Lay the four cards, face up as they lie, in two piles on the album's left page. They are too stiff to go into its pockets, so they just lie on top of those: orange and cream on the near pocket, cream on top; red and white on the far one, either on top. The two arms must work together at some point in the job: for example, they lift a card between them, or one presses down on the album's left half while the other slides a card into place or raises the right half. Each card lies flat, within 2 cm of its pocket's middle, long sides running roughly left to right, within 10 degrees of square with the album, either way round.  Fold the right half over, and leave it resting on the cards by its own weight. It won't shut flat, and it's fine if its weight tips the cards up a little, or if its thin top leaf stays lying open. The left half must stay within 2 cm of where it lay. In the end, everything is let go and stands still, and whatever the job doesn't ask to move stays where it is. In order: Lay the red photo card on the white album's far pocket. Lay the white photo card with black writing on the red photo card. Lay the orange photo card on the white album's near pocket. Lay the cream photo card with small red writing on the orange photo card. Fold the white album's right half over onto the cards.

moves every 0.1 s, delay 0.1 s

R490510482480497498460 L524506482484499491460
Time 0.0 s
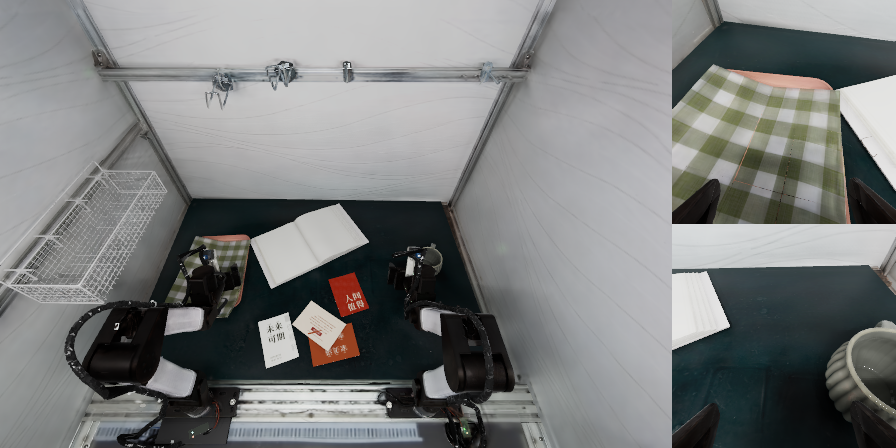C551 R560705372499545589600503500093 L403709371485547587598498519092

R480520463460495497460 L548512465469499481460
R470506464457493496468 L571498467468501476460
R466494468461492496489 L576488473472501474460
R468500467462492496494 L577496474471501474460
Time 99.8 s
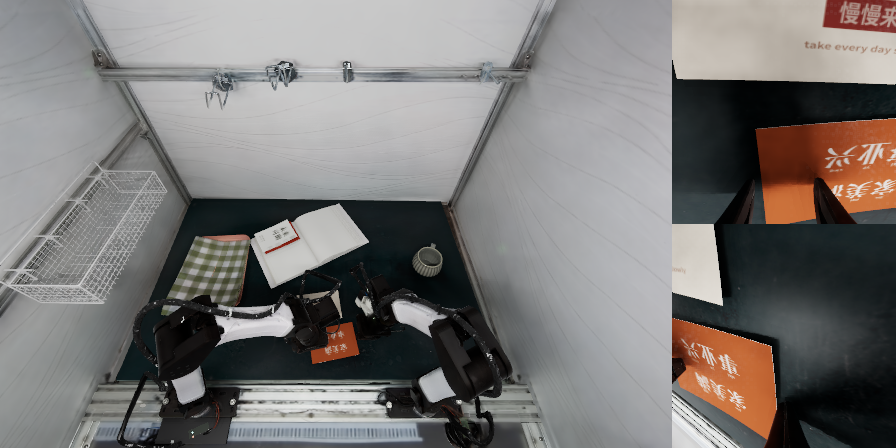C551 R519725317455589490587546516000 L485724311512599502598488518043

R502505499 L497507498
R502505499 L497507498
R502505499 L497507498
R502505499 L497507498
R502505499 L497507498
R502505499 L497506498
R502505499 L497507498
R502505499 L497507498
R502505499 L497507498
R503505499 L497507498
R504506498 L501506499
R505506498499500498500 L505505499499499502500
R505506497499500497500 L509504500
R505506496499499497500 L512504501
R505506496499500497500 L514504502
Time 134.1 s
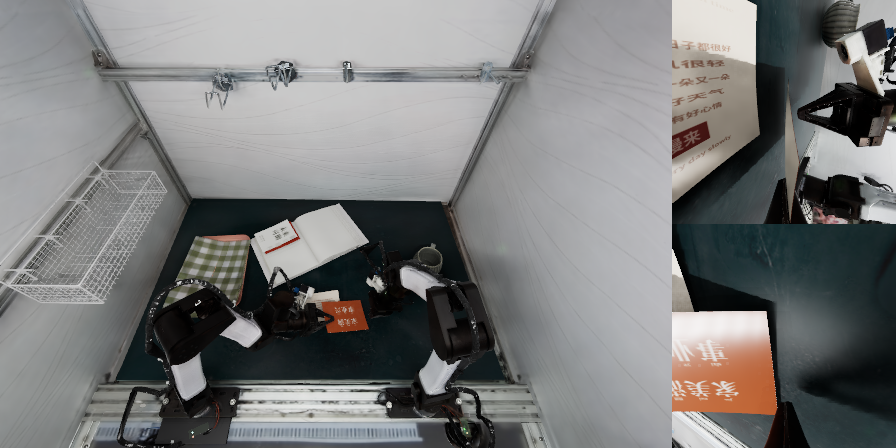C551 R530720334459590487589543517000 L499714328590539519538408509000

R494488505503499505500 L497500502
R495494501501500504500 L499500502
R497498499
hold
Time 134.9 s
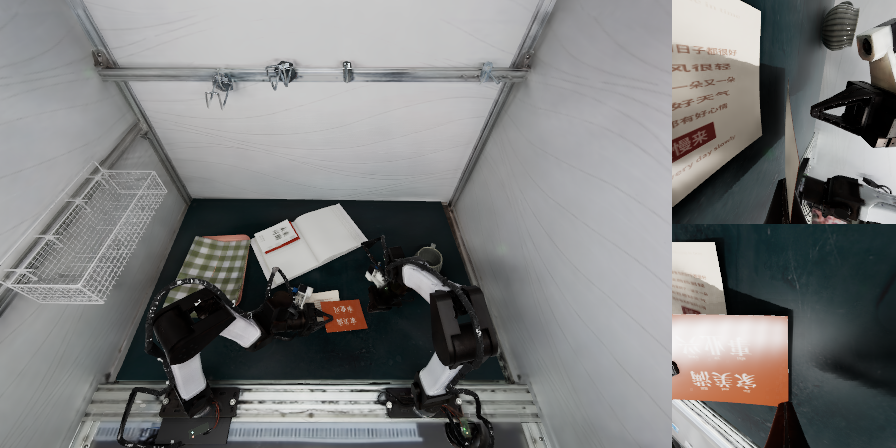C551 R528716336454588490586547518000 L498714328590539519538408509000

R501502499
R501502499
R500502499
hold
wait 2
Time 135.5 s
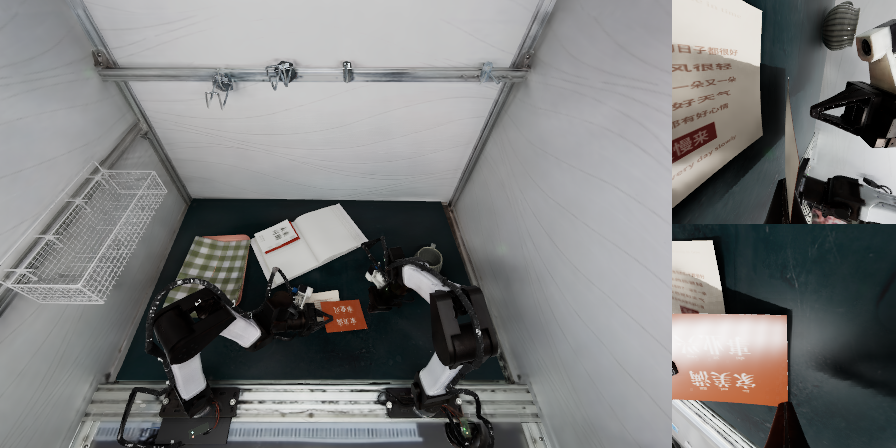C551 R528717335454588490586547518000 L498714328590539519538408509000

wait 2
R500490500 L491492499496501504500
R500480500 L482483498492501507500
R500461500 L476466505493501505500
R500445502 L476454510497501502500
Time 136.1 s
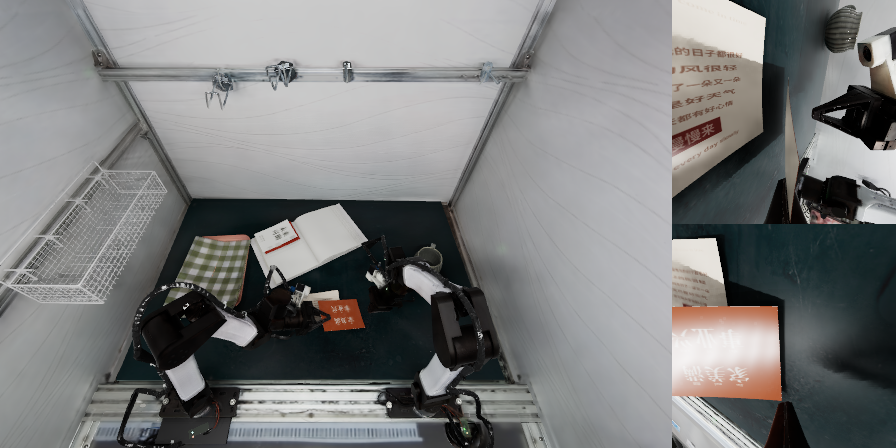C551 R528713335454588490587547518000 L494709330588542520540409513000

R486457510499507499500 L472456522499501500500
R473478514497515499500 L466463529500500499500
R476497508495514499500 L458477540500498499500
R485503505495510498500 L454486544501497498500
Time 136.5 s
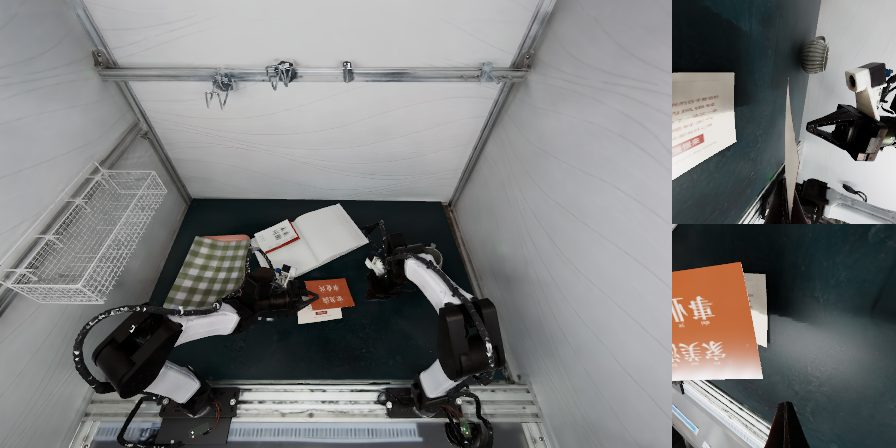C551 R522702338453588495587547512000 L484696343588539527537408514000

R496503508498507498500 L453491547501497498500
R499504507499504498500 L454495549501497498500
R500504507 L455496550501497498500
R500504506 L455495550501496498500
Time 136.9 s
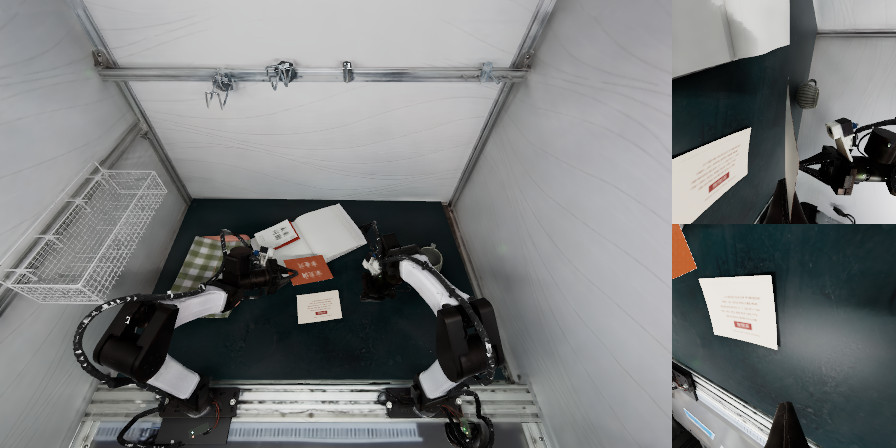C551 R521702339453588496588547506000 L466695362584538538534408518000

R500503505 L459497547503496498500
R500501505 L463500545504497498500
R500499504 L475511530504499499500
R500499502 L486517520504501499500
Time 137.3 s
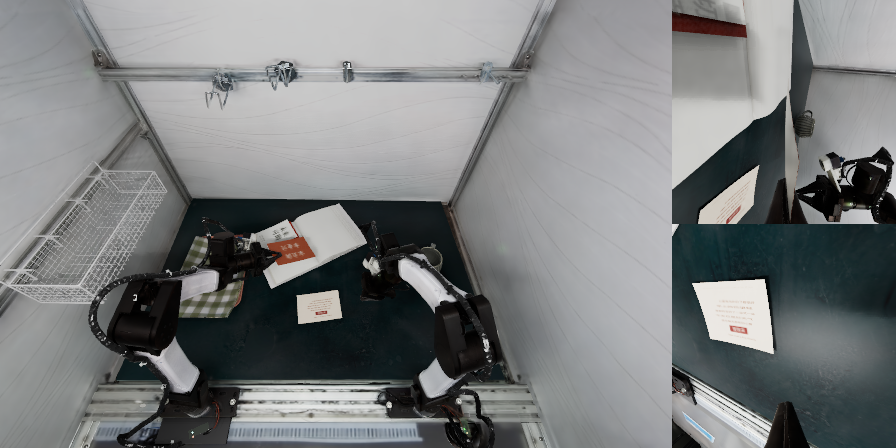C551 R522703340454589496589546505000 L453698379581537546531407520000

R500500500 L496524506502502499500
L501527501501503499500
L501516498501503499500
L501507497502503499500
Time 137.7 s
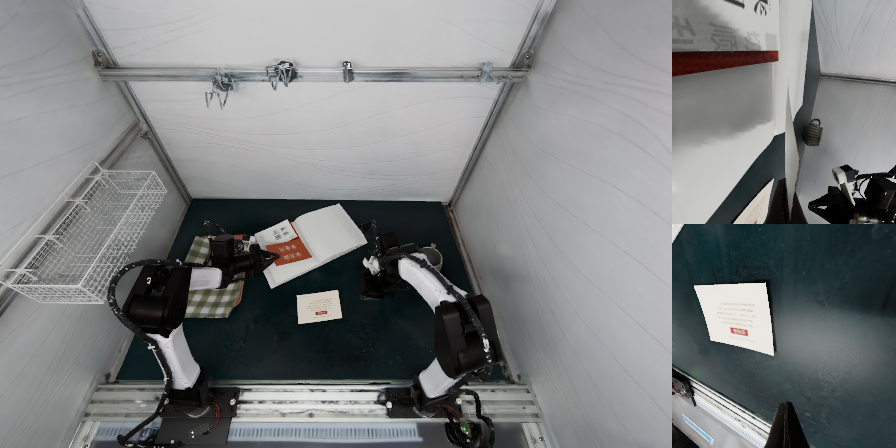C551 R522703340454589496589546505000 L452708381580539545532408523000

L501497497503503499500
L501495498503503498500
L501497497502503499500
L500497497501502499500
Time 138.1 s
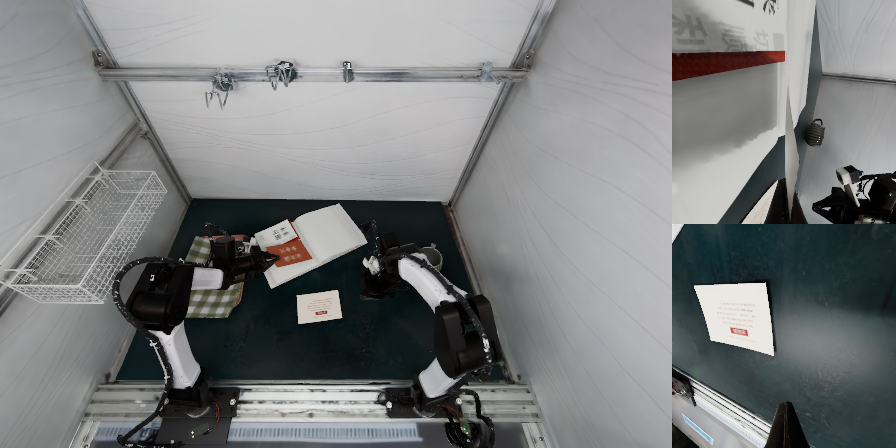C551 R522703340454589496589546505000 L452708381581537546531407520000

L500499497
L500499497
L500499498
hold
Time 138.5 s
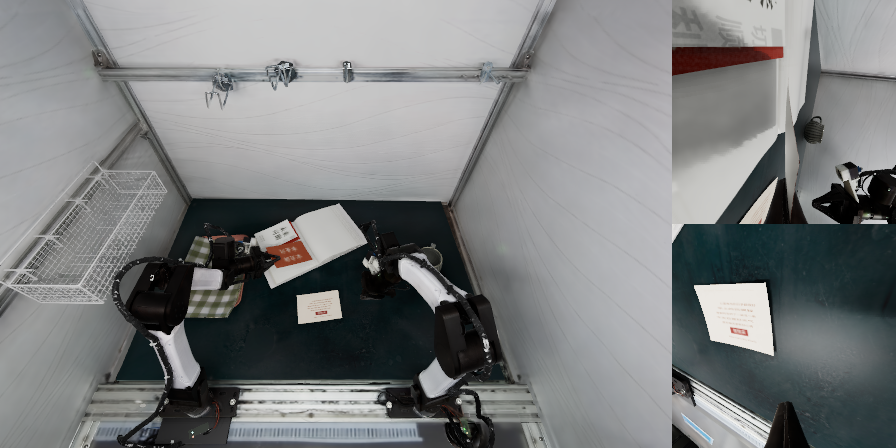C551 R522703340454589496589546505000 L452708380582537544531407520000

L500498500
L500498501
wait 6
L499500499498500503540
L498502498496500506540
